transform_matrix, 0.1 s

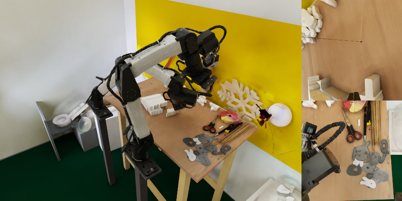R 281 -271 310, 46 2 -89, 2 -100 -1, 94. L 358 -72 76, 54 44 -72, -21 -76 -62, 0. Camera -314 -764 740, 47 68 -56, 82 -57 0
right matrix: 0.885 0.020 0.464 0.281 0.012 -1.000 0.020 -0.271 0.465 -0.012 -0.885 0.310; gripper: 0.094
left matrix: 0.813 -0.208 0.544 0.358 -0.485 -0.758 0.436 -0.072 0.322 -0.618 -0.717 0.076; gripper: 0.000

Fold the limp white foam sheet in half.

right matrix: 0.885 0.020 0.465 0.281 0.012 -1.000 0.020 -0.271 0.465 -0.012 -0.885 0.310
left matrix: 0.813 -0.208 0.543 0.359 -0.486 -0.757 0.437 -0.069 0.320 -0.620 -0.717 0.078
